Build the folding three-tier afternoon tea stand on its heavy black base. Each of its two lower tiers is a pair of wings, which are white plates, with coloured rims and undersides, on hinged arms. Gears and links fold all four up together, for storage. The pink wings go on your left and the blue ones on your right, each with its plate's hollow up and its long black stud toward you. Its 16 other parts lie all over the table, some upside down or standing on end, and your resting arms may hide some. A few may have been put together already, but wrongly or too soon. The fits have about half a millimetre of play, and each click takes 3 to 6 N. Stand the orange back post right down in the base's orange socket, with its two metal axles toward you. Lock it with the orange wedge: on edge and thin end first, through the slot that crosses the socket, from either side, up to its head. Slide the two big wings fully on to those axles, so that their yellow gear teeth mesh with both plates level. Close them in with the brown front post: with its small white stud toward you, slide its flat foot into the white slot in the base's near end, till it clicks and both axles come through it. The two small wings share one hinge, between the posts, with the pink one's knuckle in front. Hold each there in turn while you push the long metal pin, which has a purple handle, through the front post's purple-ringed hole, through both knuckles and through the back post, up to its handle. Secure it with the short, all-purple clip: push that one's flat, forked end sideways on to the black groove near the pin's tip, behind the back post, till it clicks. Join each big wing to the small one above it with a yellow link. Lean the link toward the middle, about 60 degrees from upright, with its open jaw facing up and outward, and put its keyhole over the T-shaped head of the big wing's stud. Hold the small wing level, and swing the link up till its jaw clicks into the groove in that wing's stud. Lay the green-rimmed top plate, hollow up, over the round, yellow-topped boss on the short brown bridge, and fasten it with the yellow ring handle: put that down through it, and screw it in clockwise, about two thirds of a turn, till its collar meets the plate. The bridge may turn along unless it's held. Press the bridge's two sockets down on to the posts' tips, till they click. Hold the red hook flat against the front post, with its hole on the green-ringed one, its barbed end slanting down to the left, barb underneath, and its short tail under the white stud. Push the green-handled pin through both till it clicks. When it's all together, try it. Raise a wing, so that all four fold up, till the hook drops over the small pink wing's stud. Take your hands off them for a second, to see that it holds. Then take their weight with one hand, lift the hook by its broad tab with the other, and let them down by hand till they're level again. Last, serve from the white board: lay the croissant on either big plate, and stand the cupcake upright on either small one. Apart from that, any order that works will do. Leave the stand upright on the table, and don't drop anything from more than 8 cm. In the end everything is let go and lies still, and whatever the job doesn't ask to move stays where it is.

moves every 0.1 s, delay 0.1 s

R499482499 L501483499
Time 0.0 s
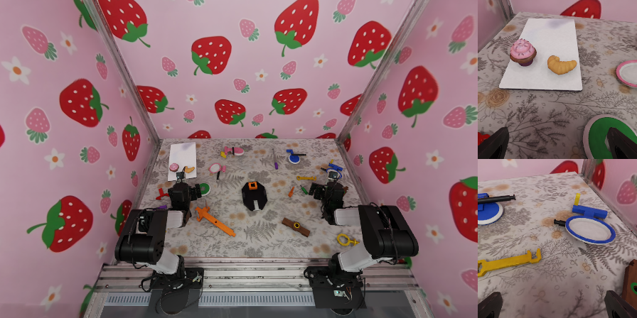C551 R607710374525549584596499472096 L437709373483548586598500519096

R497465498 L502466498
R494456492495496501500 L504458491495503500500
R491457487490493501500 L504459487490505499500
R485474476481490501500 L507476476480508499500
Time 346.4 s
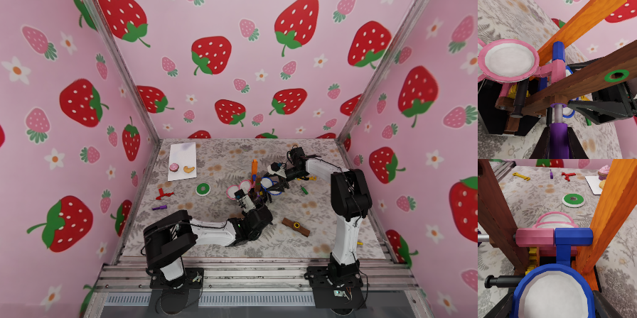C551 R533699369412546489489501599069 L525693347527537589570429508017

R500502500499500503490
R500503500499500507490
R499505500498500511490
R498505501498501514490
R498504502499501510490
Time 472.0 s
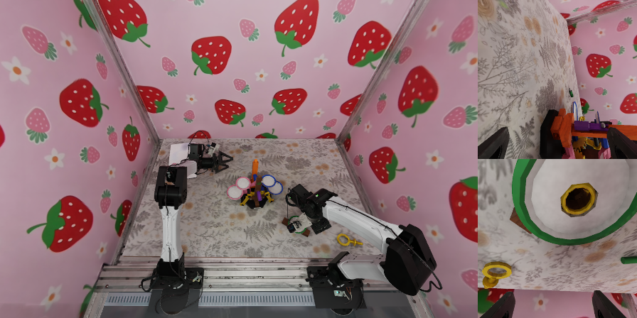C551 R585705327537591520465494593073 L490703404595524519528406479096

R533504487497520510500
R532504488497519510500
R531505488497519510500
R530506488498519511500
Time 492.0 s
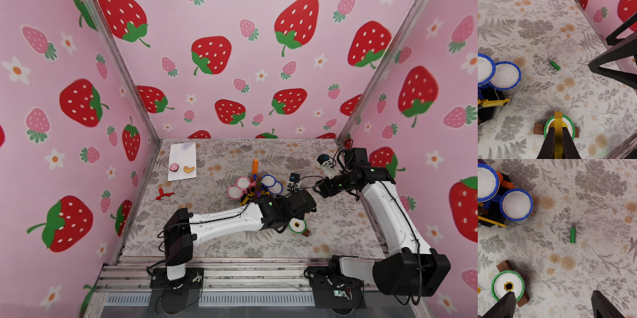C551 R585675351476588541588503547071 L557672332545566560588477459008

R504504498497502498500 L514535489503487518494
R503503499498502498500 L505530493503489515494
R502502500 L500529496502491514494
L496528497502492513494
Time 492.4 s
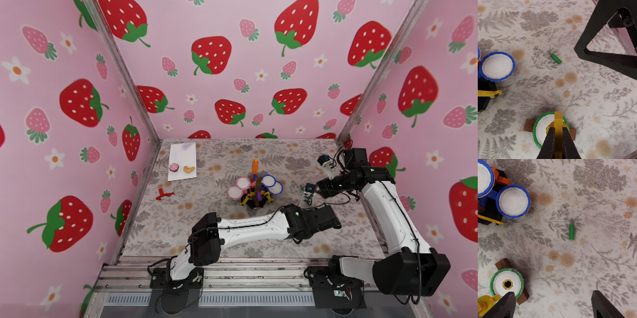C551 R586675351478589539589502545071 L566678328532568565593488466008

L499527497502493512494
L499527496502495511494
L497524496501496510494
L495522499501497508494
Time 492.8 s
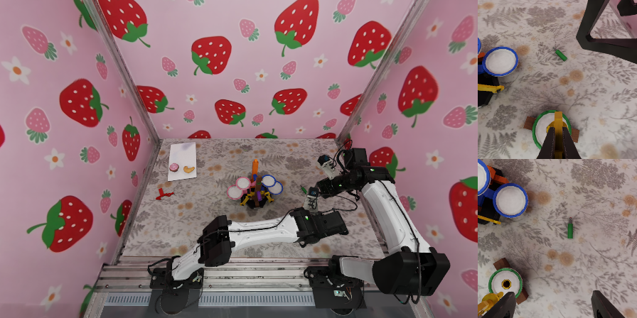C551 R587676351479590539590502544071 L568682327525569567595494471008

L495521500501498507494
L495522500501498506494
L495526500501499506494
L495529500501499506494
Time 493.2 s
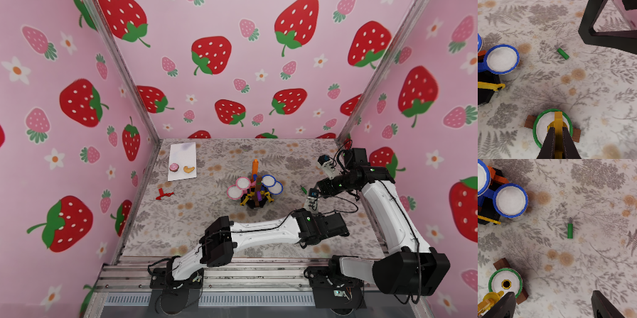C551 R587676351479590539590502544071 L567683327524569568596495472008

L495526500501499506494
L497519500501499505494
L498515500501499504494
L497515500501499505494
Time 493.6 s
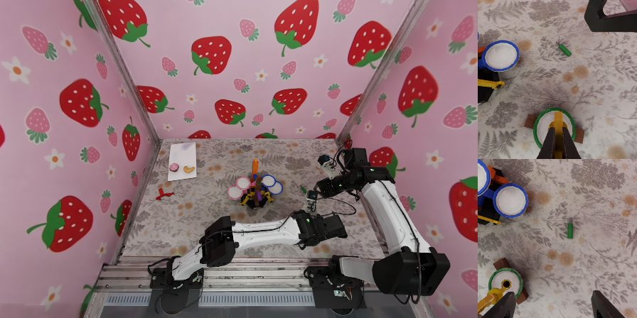C551 R587676351479590539590502544071 L567687327523570568596496472008

L497515500501499505494
L497515500501499505494
L497515500501499505494
L497513499500500504494
L497508499500500503494
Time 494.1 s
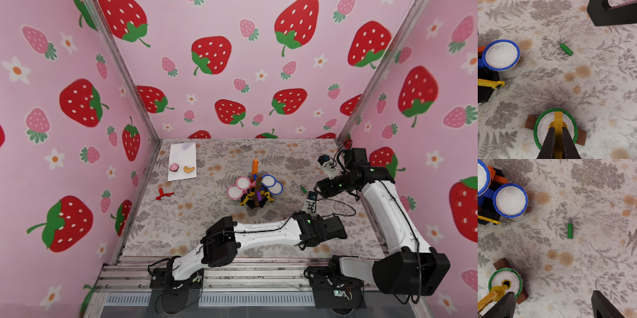C551 R587676351479590539590502544071 L567689327521570569596498473008

L497504499
L498501500
L498501500
L498501500
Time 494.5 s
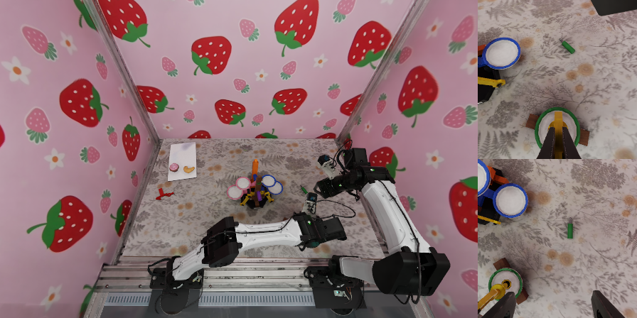C551 R587676351479590539590502544071 L567690327520570569596499473008

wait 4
L500500499
L501501498
L501501498
hold
hold
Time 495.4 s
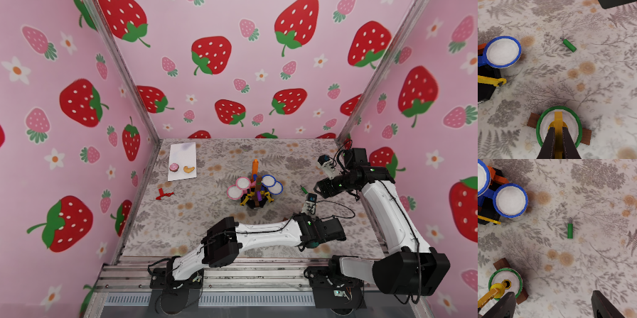C551 R587676351479590539590502544071 L566691327519570569596501473008

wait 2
L501502500
L501504500
L501504500
L502503500
L503501501
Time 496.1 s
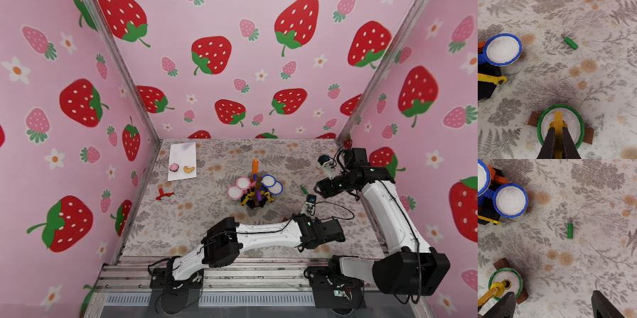C551 R587676351479590539590502544071 L566692326518571568596501473008

L503500501
L503499501
L502499501
L502499500
L502500500
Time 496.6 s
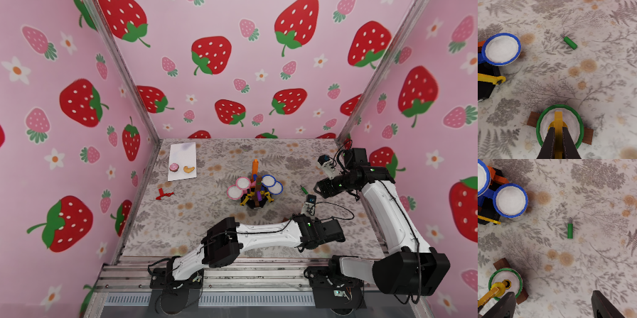C551 R587676351479590539590502544071 L566693326519570568596501473008

L501501500
L501503500
L500503500
hold
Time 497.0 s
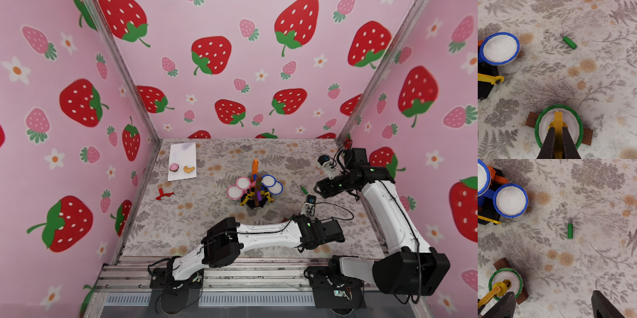C551 R587676351479589539590502544071 L566693326519570569596500473008

hold
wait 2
L500502500
L500505500
L500507500
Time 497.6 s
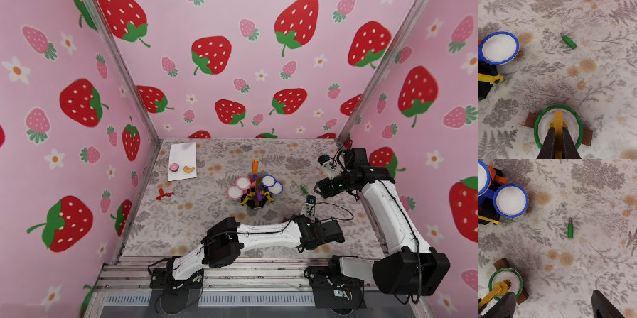C551 R587676351479589539590502544071 L566694326519570569596500473008

L500508500
L500508500
L501508500
L501505500
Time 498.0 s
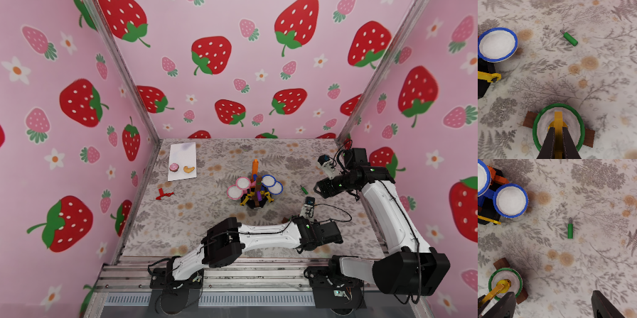C551 R587676351479589539590502544071 L566697326519570569596500473008

L501502500
hold
hold
hold
L500501500500500500523
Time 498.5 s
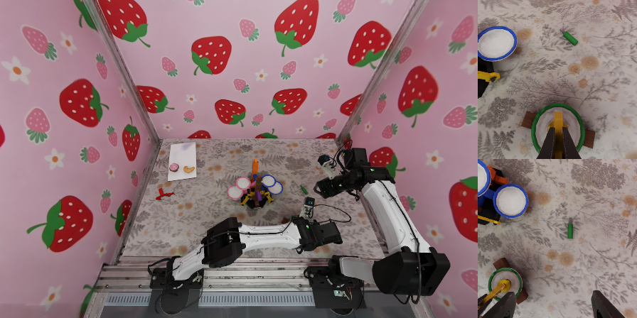C551 R587676351479589539590502544071 L566697326519570569596500473008

L500500501500500500523
L500500501500500500518
hold
L496493494
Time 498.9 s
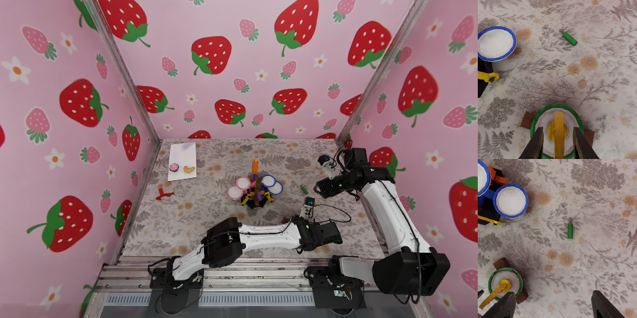C551 R587676351479589539590502544071 L566697326520570569596499473030

L494486487
L484480487
L475473491499500501500
L463467500498500500500
L458463507497501498500
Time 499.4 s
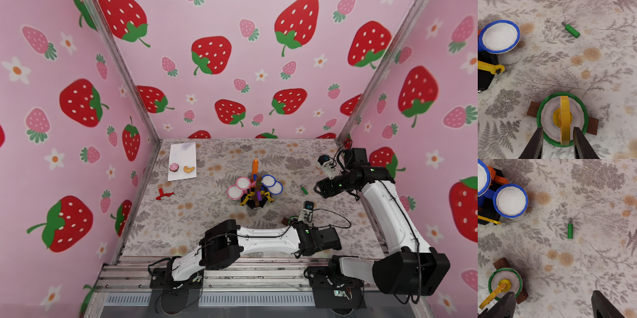C551 R587676351479589539590502544071 L562697322518571568596503472030

L456466510496501498500
L458472513495502498500
L460478512495504499500
L460483509494505499500
